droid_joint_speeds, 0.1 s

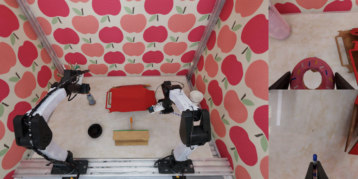R joints 6 95 72 -64 -5 -100, 303 -261 100, 4 9 -100, 96 26 6, 6. L joints -3 93 80 -37 1 0, 443 277 194, 64 -4 -77, -7 -100 0, 73. Camera -139 -82 861, 65 1 -76, -1 -100 -2

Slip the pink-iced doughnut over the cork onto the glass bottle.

[0.23, 0.43, 0.05, -0.10, 0.13, 0.07, 0.99, 0.00, -0.01, -0.01, 0.01, 0.00, 0.00, 0.26]
